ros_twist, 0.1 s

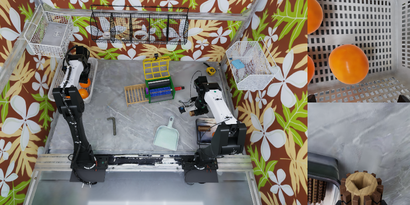R 259 -286 132, 3 0 -100, 97 23 3, 35. L 511 405 129, 30 34 -89, 95 -7 29, 85. Camera -161 -26 981, 49 -2 -87, 0 -100 2

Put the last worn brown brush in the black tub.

right_twist: {linear: {x: -0.130, y: -0.074, z: 0.003}, angular: {x: 0.01, y: 0.00, z: -0.28}}
right_gripper: {position: 0.030}
left_twist: {linear: {x: 0.000, y: 0.000, z: 0.000}, angular: {x: 0.00, y: 0.00, z: 0.00}}
left_gripper: {position: 0.086}
